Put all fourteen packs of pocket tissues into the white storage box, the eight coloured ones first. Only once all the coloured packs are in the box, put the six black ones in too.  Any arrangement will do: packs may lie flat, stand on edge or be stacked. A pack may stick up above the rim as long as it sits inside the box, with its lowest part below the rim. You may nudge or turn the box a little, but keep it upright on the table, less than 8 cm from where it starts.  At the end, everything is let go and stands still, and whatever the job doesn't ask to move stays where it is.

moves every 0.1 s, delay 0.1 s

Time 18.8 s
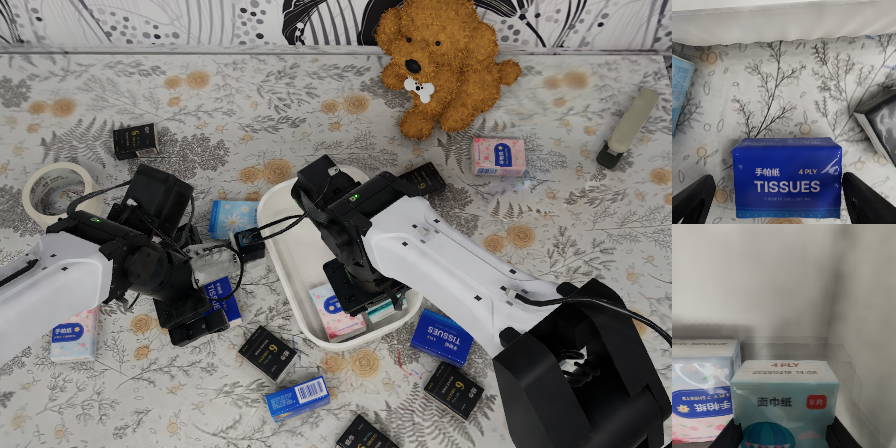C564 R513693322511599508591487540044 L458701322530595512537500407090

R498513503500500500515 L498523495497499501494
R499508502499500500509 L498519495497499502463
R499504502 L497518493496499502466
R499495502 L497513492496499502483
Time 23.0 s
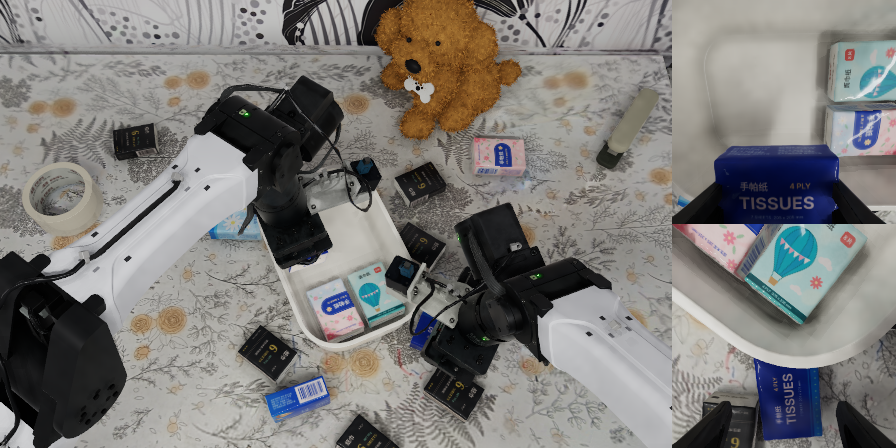C564 R533691308474596513550502587075 L487686336514599505540499408065

L511520505504500493490
L509531506503500495490
L509537506502500495490
L510528508503500495490
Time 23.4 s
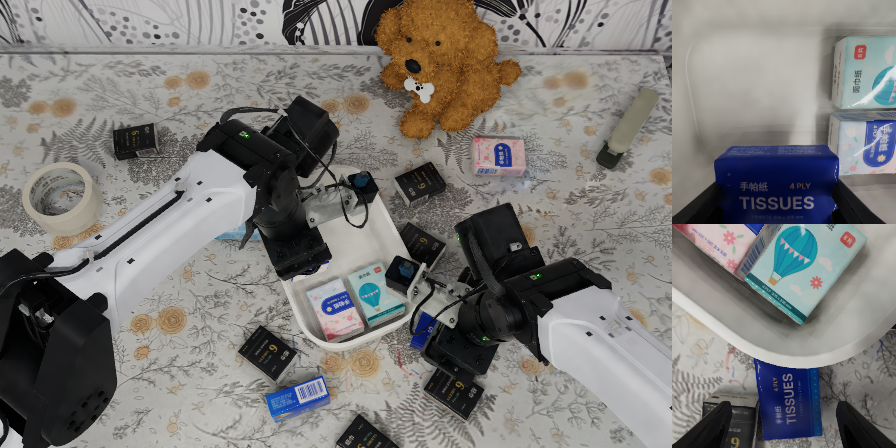C564 R533691308474596513550502587075 L487693335516598506541499409065

L510523508502500495490
R498510502501499500500 L509516507502500496490
R496520505501497500500 L507515504
R495528505501497500500 L505514501
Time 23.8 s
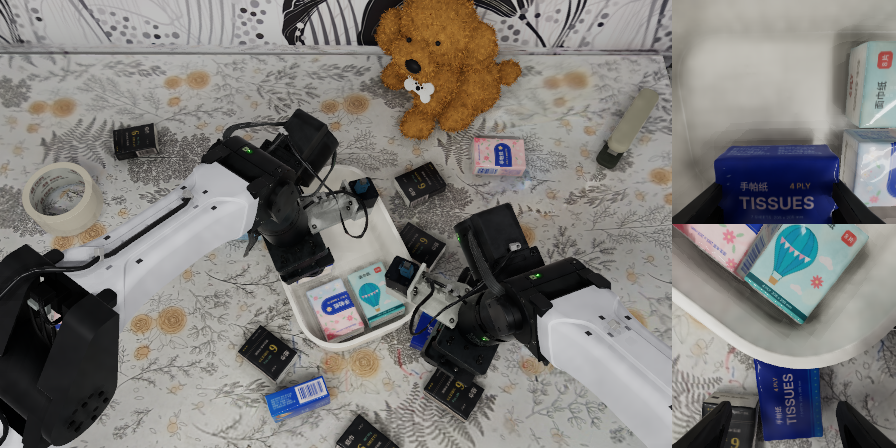C564 R533692309475596513550502587075 L488698337519598509541501409065

R496533504 L504512500
R497526502502498501487 L504510500498500499508
R497518503503499501487 L503510500
R497509503503499501460 L502510499497501500515
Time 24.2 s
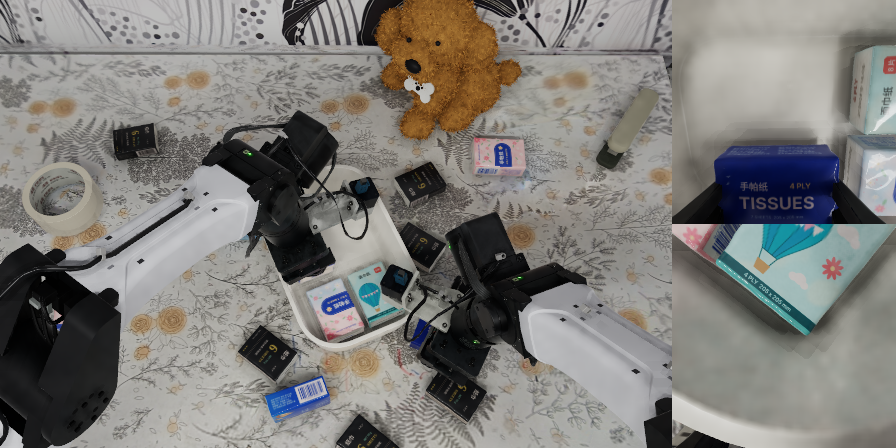C564 R533700309475596511549502587066 L489699338520597510541501409066

R498507501502499501467 L502509499498501500515
R499507498500499501483 L502504500499500500509
R499507497500499500487 L502499501
R499507496500499500487 L501497502
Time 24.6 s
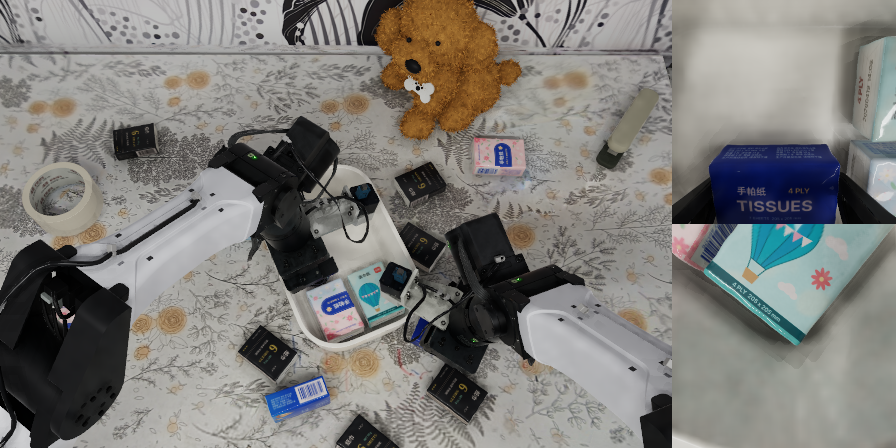C564 R532701311475596513549501587044 L489702337520598508541499409079

R499507496500499500487 L501497502
R499502496 L501494502
R500498496 L501492502
R500489496 L500483500
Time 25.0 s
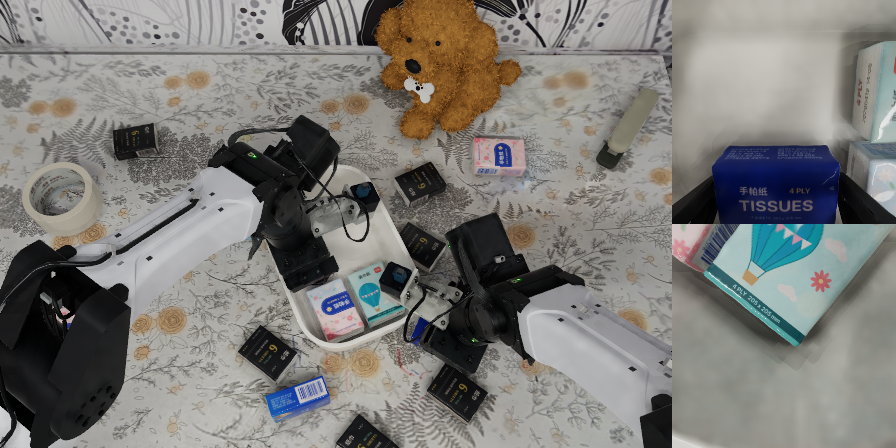C564 R532701311474596514549501587043 L490701338521597509541499409079

R500481496 L499476498
R500460496 L493457498502501498500
R499440499 L488439499504502496500
R498430501 L471426504507510492500
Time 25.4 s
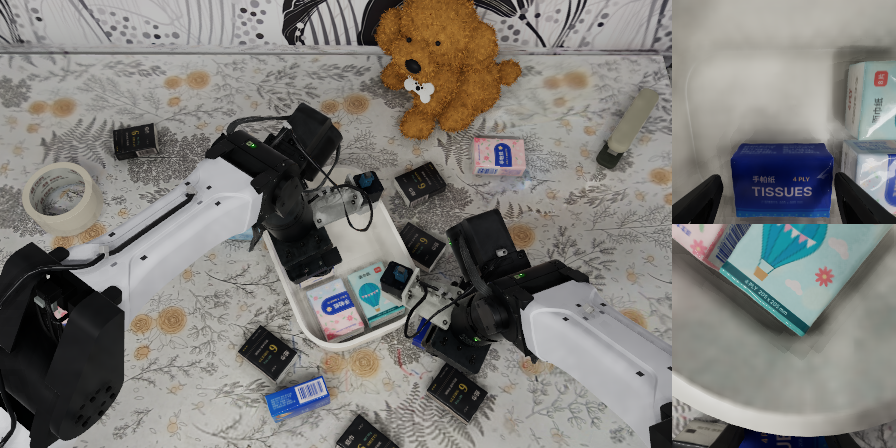C564 R533696310475596512549502587043 L490696338521597509540499409079

R499432497 L455414513511517488500
R493445501498505498490 L437427520512523487500
R485454509497510496490 L430447521511529488500
R472466526499522494490 L440483514506531490500
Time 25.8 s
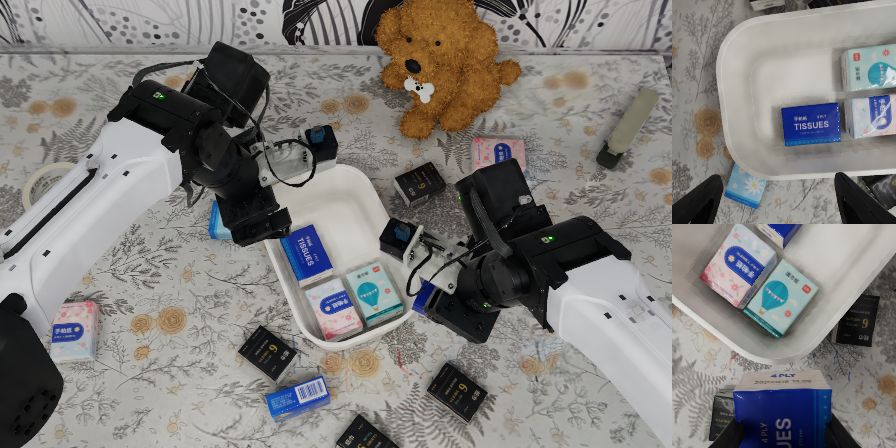C564 R529673316474595518550497586043 L473673347536592515528505404079

R465479540499532492490 L454508508503532492500
R463495548500541492490 L474536502498528494500
R465502553502546493490 L488555499494523496500
R472510548504544495490 L499555496493516497494
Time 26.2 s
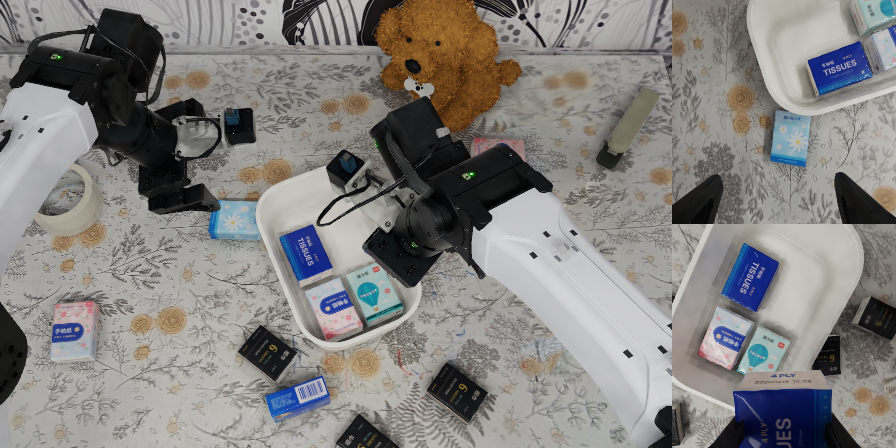C564 R514669331486596524572494569043 L460680352543590506505504400079

R476515544505540496490 L504545495495511498494
R486519532505531497490 L505528496498507498500
R491520524504522498490 L505519495499505498500
R497516514504514498490 L504515495498503498500
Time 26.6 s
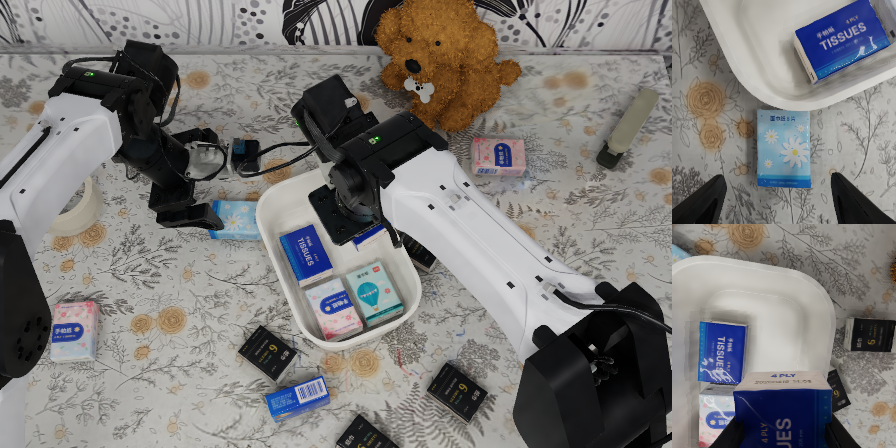C564 R506676341497596528588489546043 L460691352544590500498501400074

R497510512505509500490 L503516493497502499500
R496503511505506500490 L503514492496502499500
R496502509505504501490 L502512491496502499500
R497503506504503500490 L502509491496502499500
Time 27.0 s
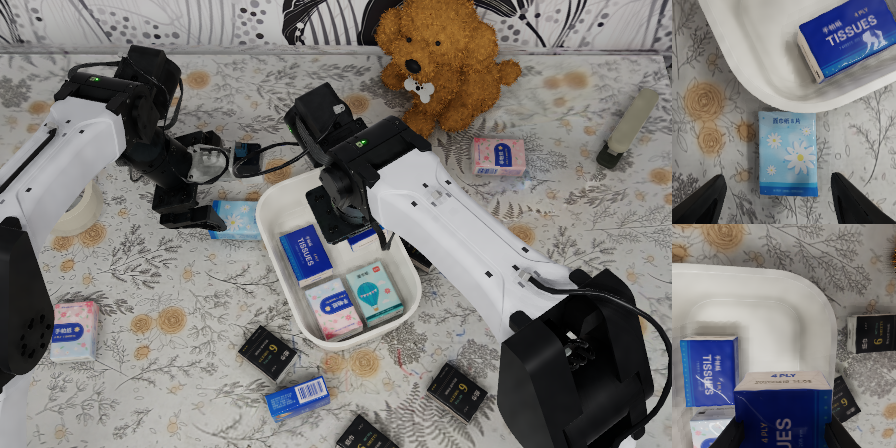C564 R506680343500596529591488539043 L461693353544590500497502400074

R497501505504502500490 L502507491497502499500
R499502503503502499490 L502506491497502499500
R499502502502502498490 L502506491497502499500
R500502502502502498490 L502505492497502500500
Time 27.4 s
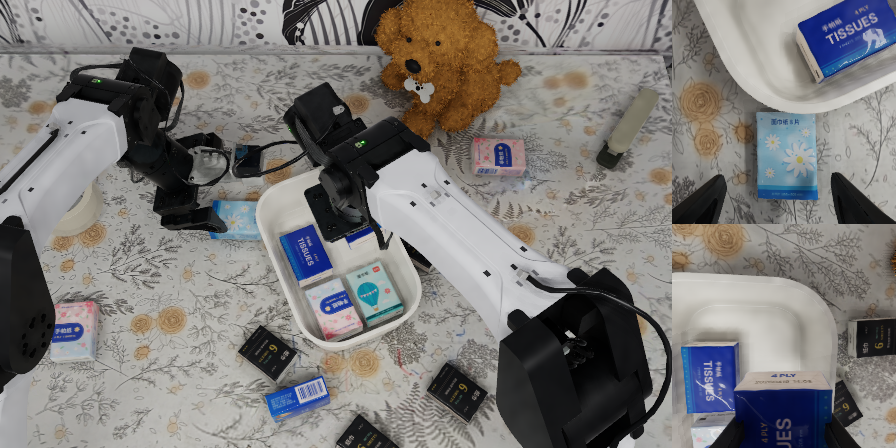C564 R506680344499595530592489538043 L461694353545590499497501400074

R499502502502502498490 L501503495
R499501502 L500502497
R500501502 L500501498
hold
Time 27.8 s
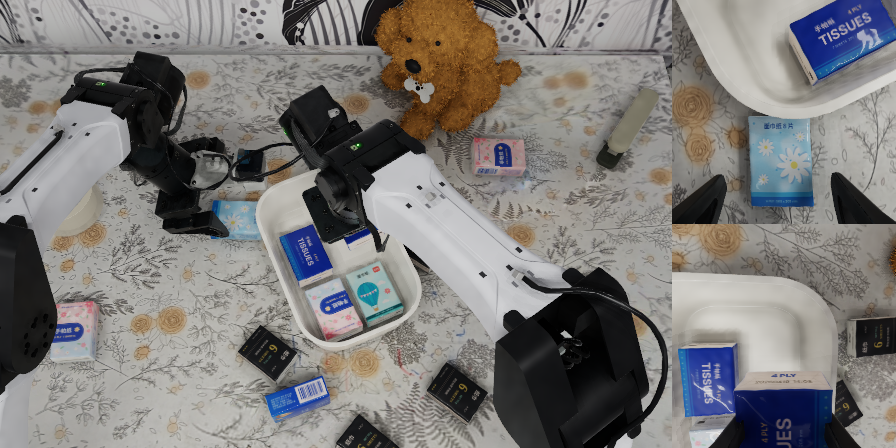C564 R506681344501595531592487537043 L462695352545589498495500400074

hold
hold
hold
hold
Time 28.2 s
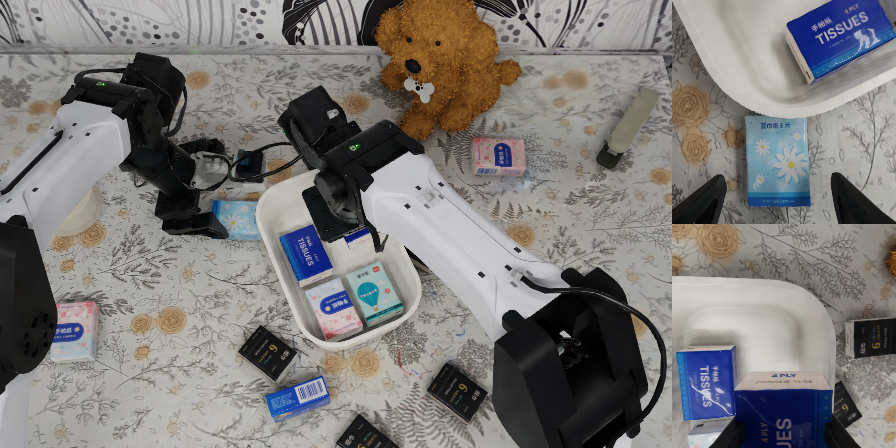C564 R506681345502595532592486537043 L461695351545589497495499400074

hold
hold
R498516500500501501490
R496532501500502501490
R497544500
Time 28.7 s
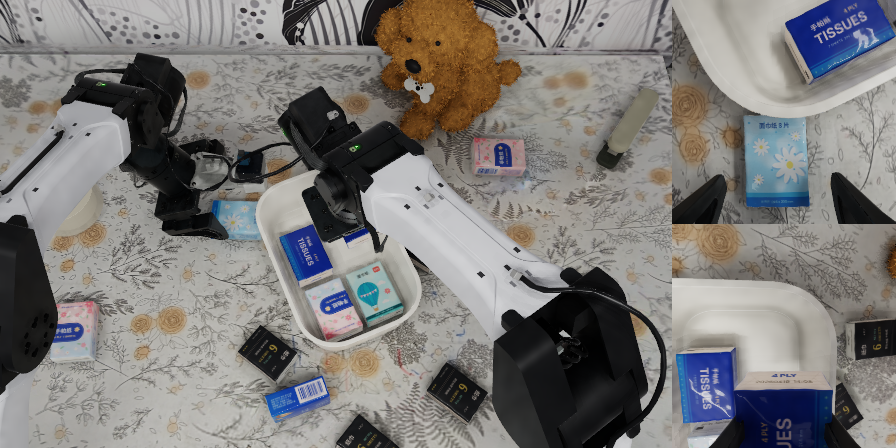C564 R505682345501595532592486536043 L461695351545589497495499400074

R496546501
R495533503
R494520504503500502490
R494509505503500502490
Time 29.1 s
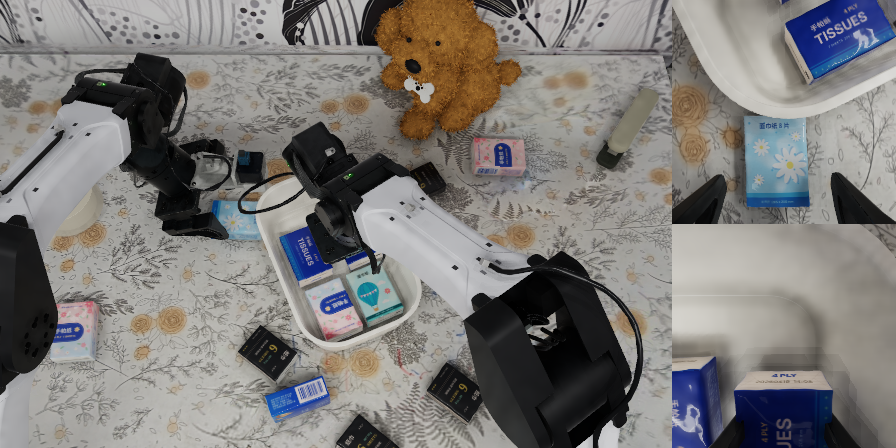C564 R506697344503595530593486535043 L462695351545589497495499400074

R495504503
R497503501
R498503500
R499502498500500500508
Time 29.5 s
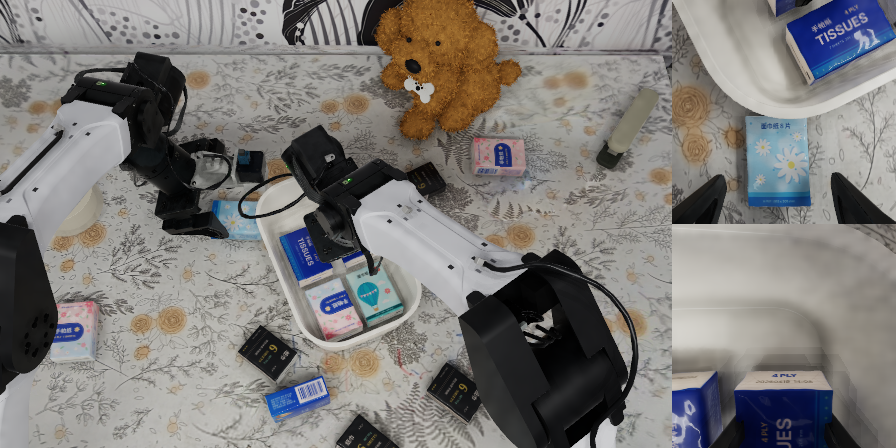C564 R505698345501595532593487534043 L462695351545589497495499400074

R500503498
R500502497
R500502498
hold
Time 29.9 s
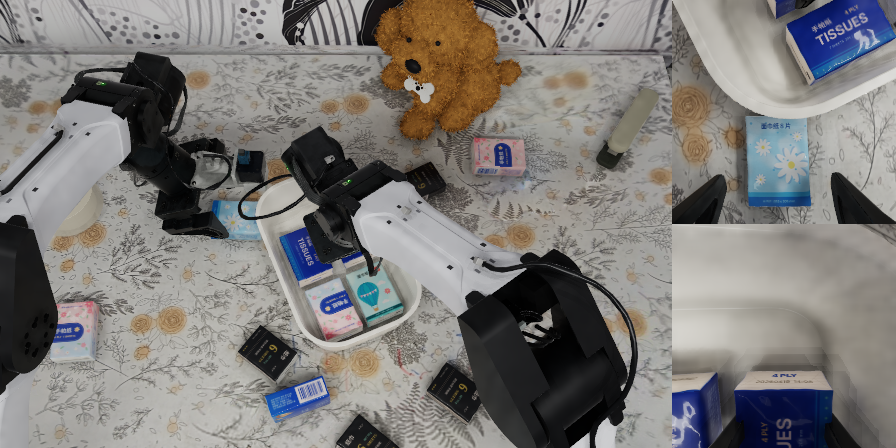C564 R505698345501595532593487534043 L462695351545589497495499400074

R500500499500500500515
R500500500500500500515
R500500500500500500509
hold
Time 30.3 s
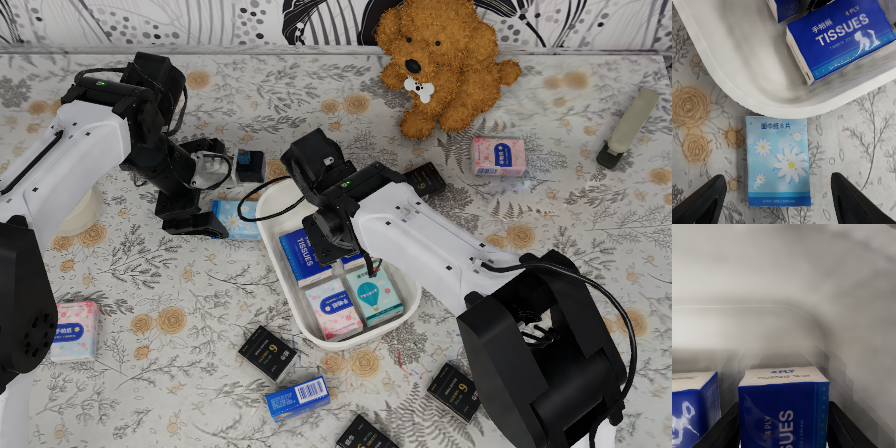C564 R505699345502595532593487535057 L462695351545589497495499400074

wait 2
R500496500
R500494500
R500486500
R500479500
R500463500
R499447501
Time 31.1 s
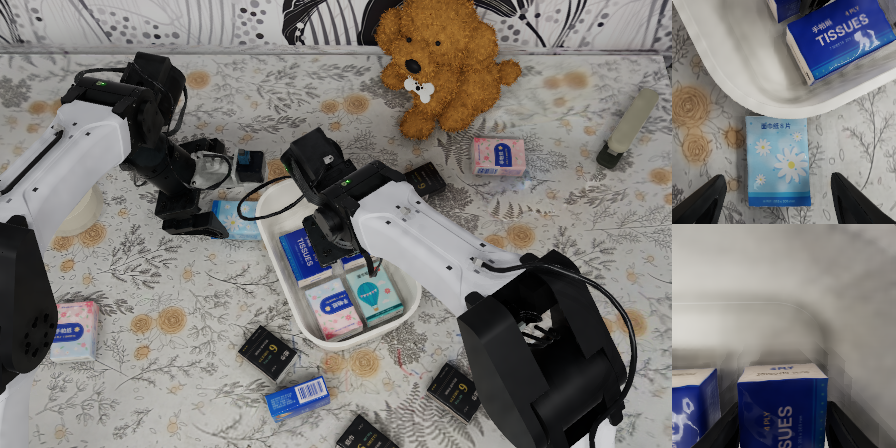C564 R505698344502595531593487535057 L462695351545589497495499400074

R500440501502500502500 L502510500500498500500
R503438499503500502500 L505520501500496500500
R514438503506502504500 L506530500499496500500
R522437511509504506500 L507535499499497500500
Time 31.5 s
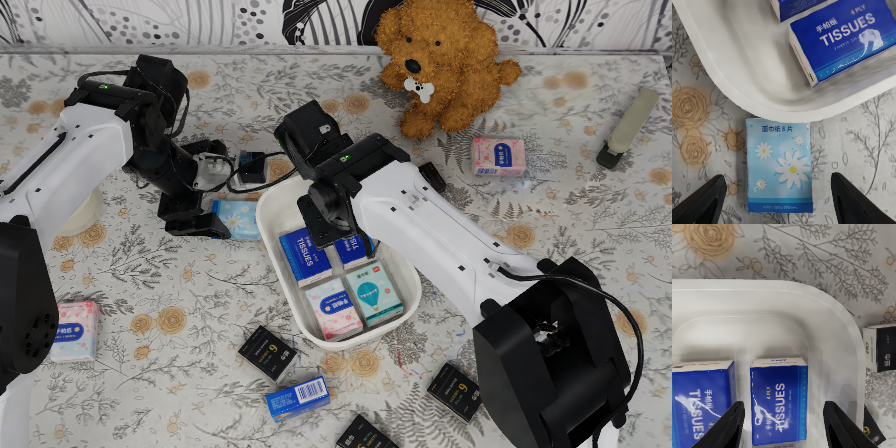C564 R504685346501595532593487534057 L463698351545589498497499400074

R538436523513507508500 L504527500
R551437532514510509500 L501516500
R563445535514512509500 L499506501501498500494
R564453534514511508500 L499503500500498500494
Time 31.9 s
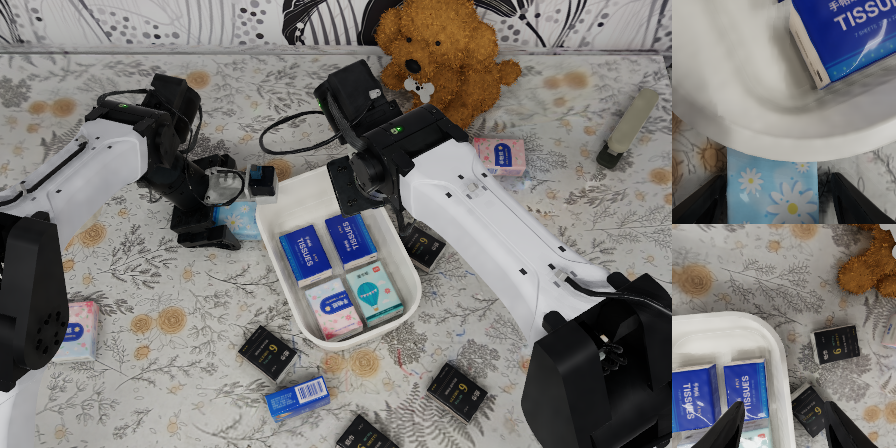C564 R516672352500591541597489524057 L464704351545589497498498400073

R564467530512509508511 L498504498499499500491
R563475528512508508511 L498504497499499501494
R561489527511507508518 L498503497499499501463
R558499526510507508512 L498503497499499501466
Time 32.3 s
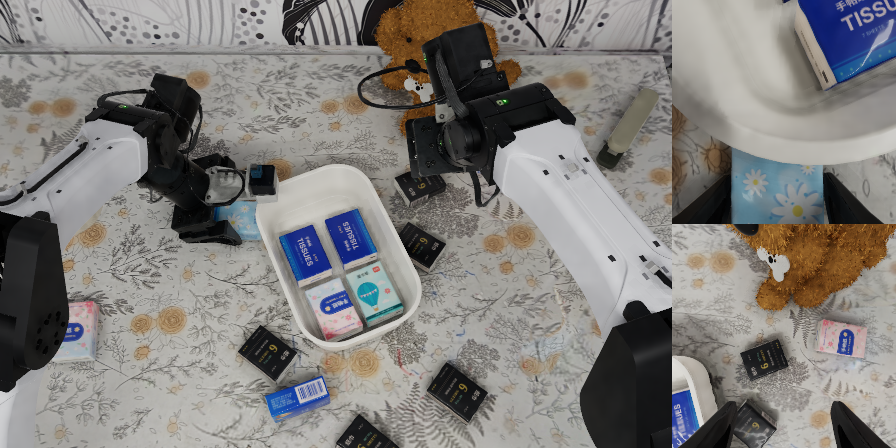C564 R539668360503588548599493507071 L464704352545589498498499400056

R546513526508505507515 L497501497499499501482
R536523527507503507510 L497498497499500501487
R521531527505500505507 L495490497499500501487
R510542525502498504500 L493481497499500501487
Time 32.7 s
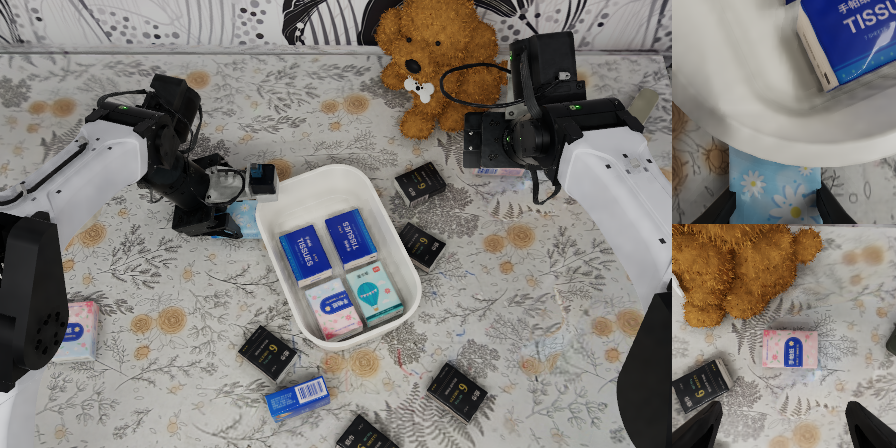C564 R559677366505586551600498494090 L464704352546589499499499400044

R502538519501497503500 L490461497499499501490
R500528515501497503500 L486441497498497501490
R499515514503498502500 L486417500499491502490
R499508514504498502500 L487400501500485502490
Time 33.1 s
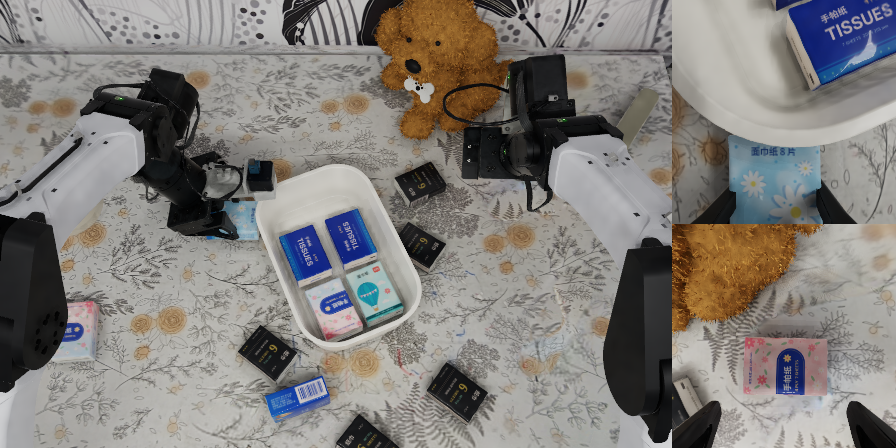C564 R560691369503588548600499495090 L463697351544590496501494400044

R500503511503498502500 L499405496497472505490
R500499509503498502500 L510419489494460507490
R500496507503498502500 L521445485491448508490
R501495507503498501500 L532462485491441508490
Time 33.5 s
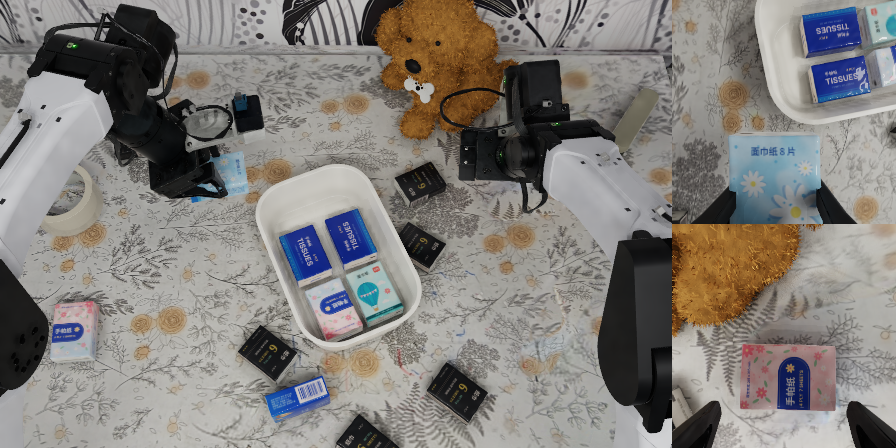C564 R559693370503587549600499495090 L463675352540591505527494404044

R501495506503498501500 L536475490495436507490
R501495506502498501500 L534483497499431505490
R501496505 L532489502504428503490
R500496504 L532492506508427500490
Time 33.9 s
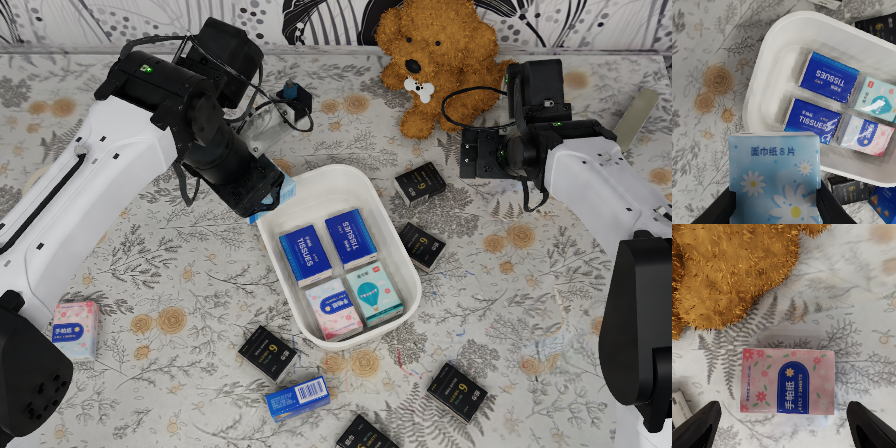C564 R560692371502587550600500496090 L479672344522596515579492439044

R499496504 L534496508513427497490
R498496504 L536502509515428494490
R499498502 L535511510516434493490
L533519512516440492490
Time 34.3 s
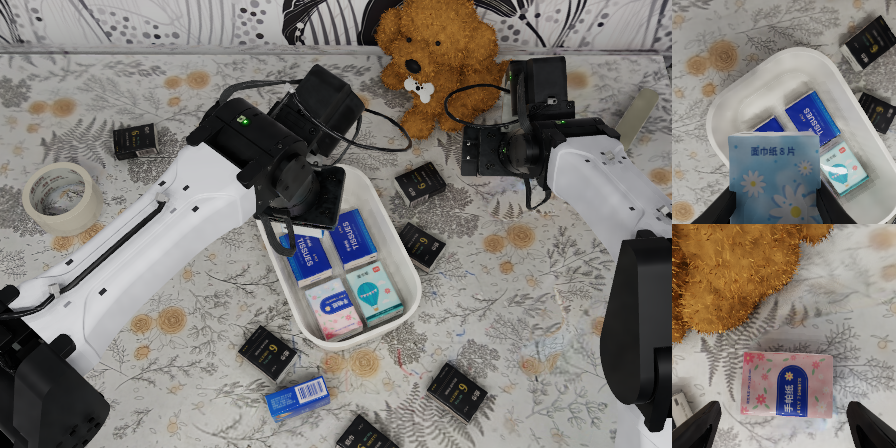C564 R560692372501586551600500497090 L492674340509595530599494489044

L525517514515453493490
L519511515514464494490
L512503515513477496490
L507500515511485497490
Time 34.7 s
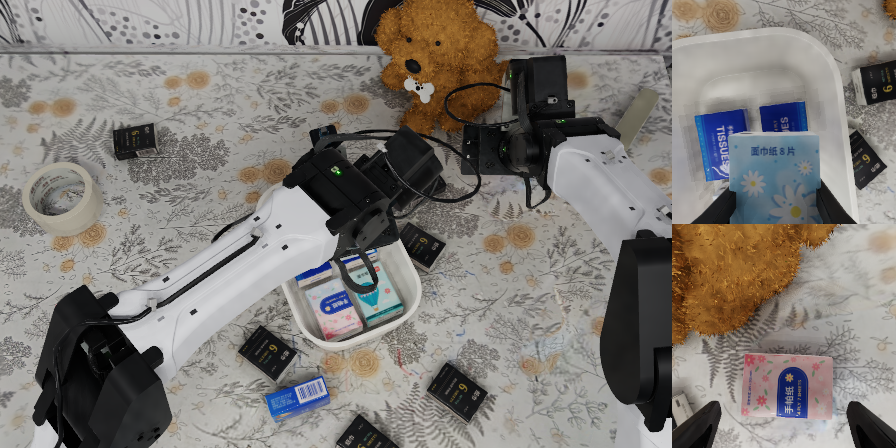C564 R560691372501586551600500497090 L502684339498592538595490529044

L502497514509492499490
L501497512507495500490
L499498511506497501490
L498498509505498501490
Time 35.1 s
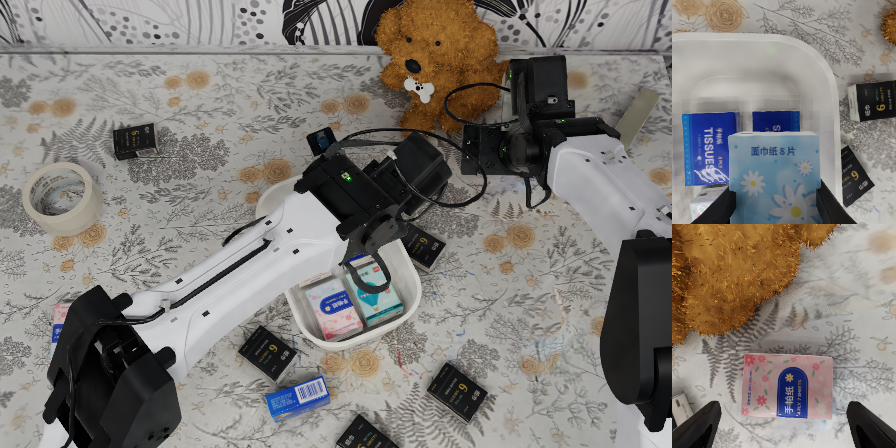C564 R560691372501586551600500497090 L503685341497591542592486537044

L498497509505498502490
L497497508504498502490
L497496507504498502490
L497496507504499502490
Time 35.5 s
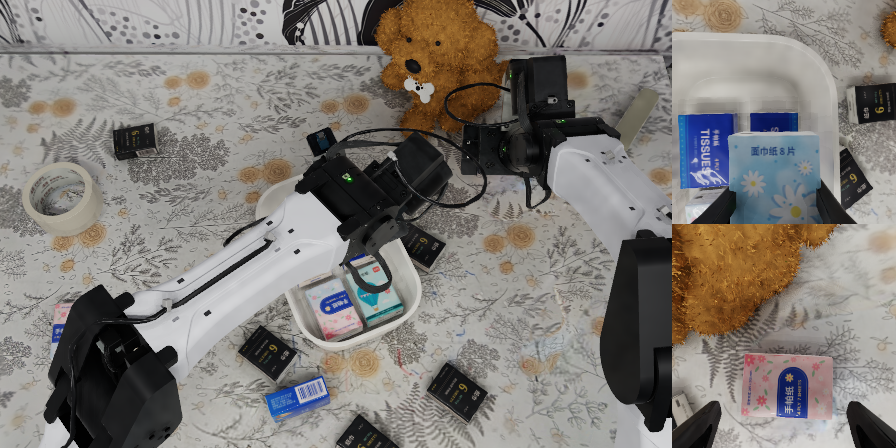C564 R560691372501586551600500497090 L503685341497590543591485538044

L498496506504499502490
L499496505503500501490
L500497504
L501497503
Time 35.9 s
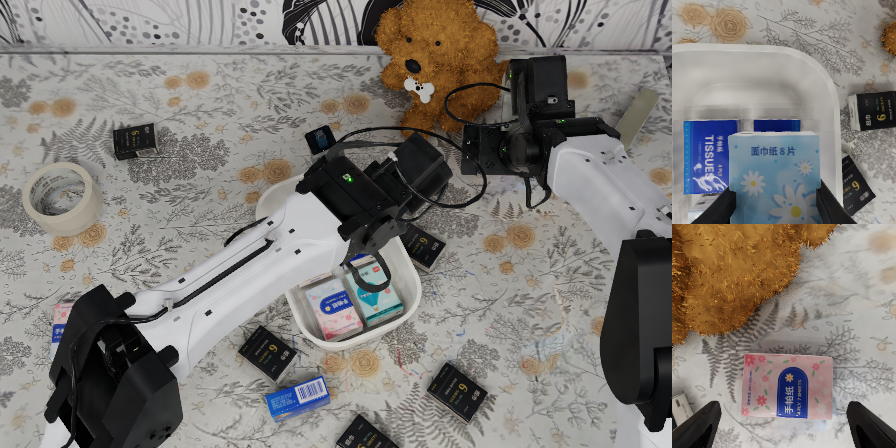C564 R560691372501586551600500497090 L502685343495589545591486538044

L502498501
L502498501
hold
hold
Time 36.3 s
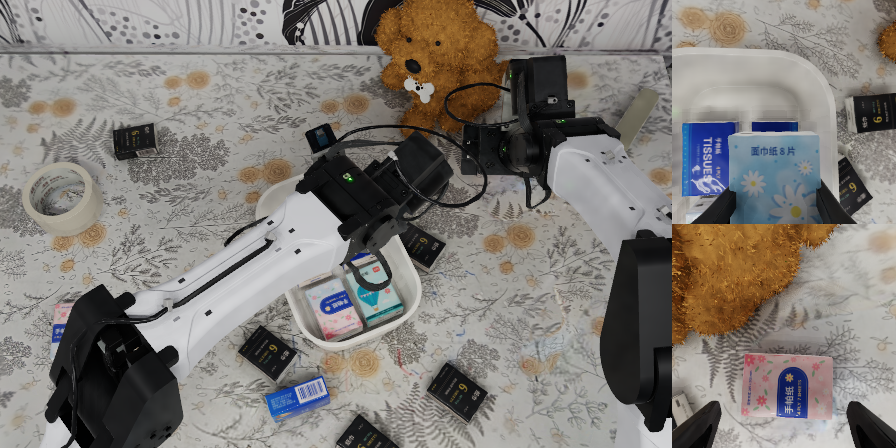C564 R560691372501586551600500497090 L503684343495589546591485538044

hold
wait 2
R501511503500502500500 L499516502504500502490
R502520507500504500500 L498532506509499504490
R502529509500504501500 L497535505508499504490
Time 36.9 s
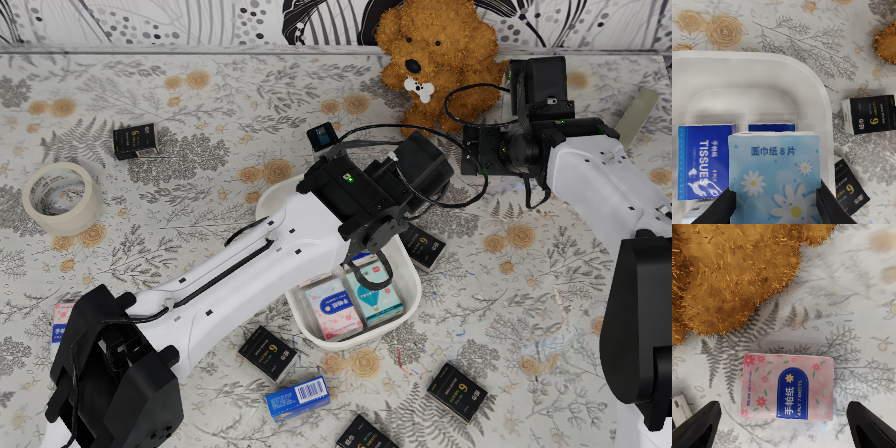C564 R560694372501586551600501497090 L502689344493588548591486538044

R502532509500504501500 L500523505507500501490
R502518508502503500500 L505506507507500498490
R502505507503502500500 L503503505505500498490
R500500500500500500500 L500500500500500500490
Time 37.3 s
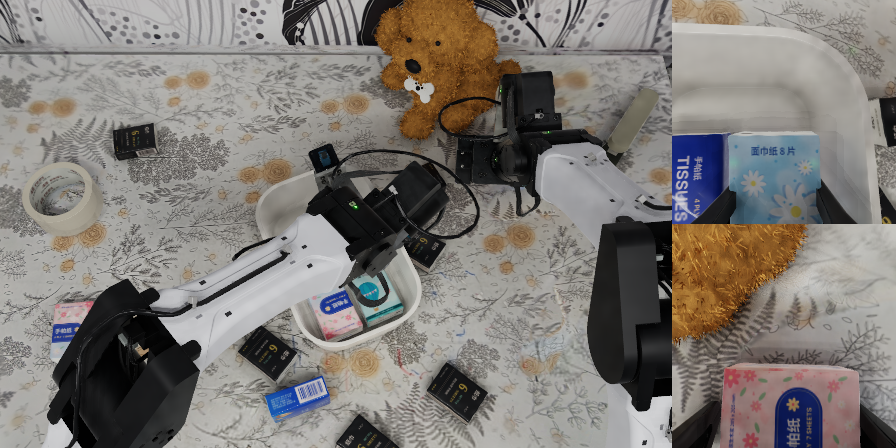C564 R560701373502587549600501495090 L502695345493585551592485537044

L500500500500500500490
R498500498
hold
hold
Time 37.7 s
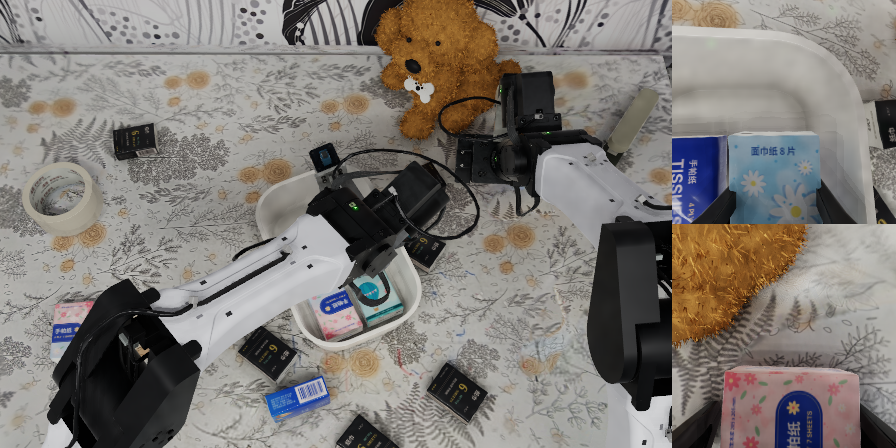C564 R560701374502587550600501495090 L502695345493585552592485537044

R502500499500500500496 L499502499502501505508
R504499500 L499503498505502511500
R503499500500500499464 L499502498504501510515
R501499499500500499466 L499501497503501508515
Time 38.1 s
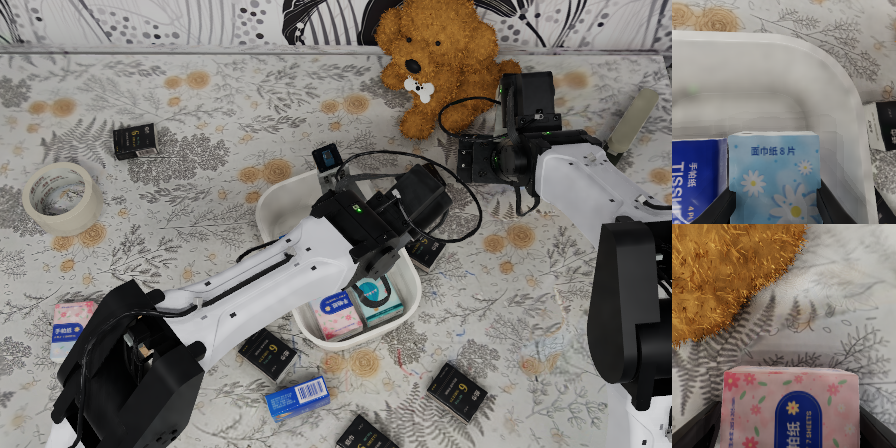C564 R560701374502587550600501495079 L503695346490583554592487536046

R501499499500500499482 L497500498501500504509
R501499499500500500488 L496498500
R501499500500500500488 L496499500
R500499499500500500488 L497499499
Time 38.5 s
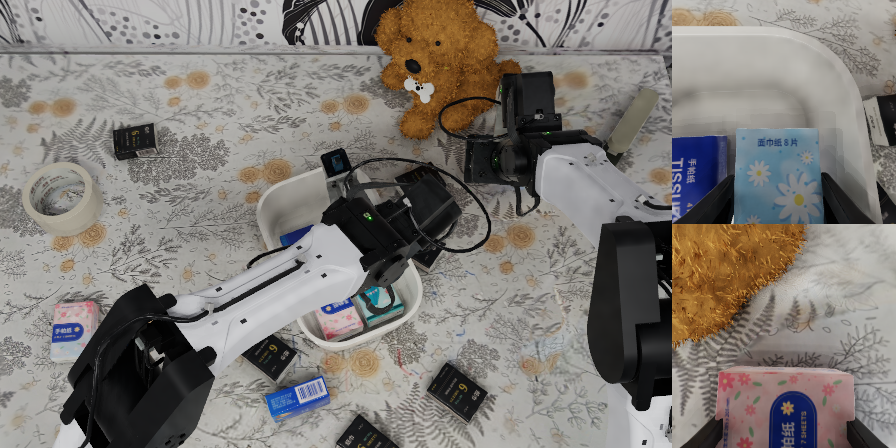C564 R560701374502587550600501495066 L503696345487582556593490535058

L498496499
L498493499
R501490499 L498484500
R501481499 L499475500
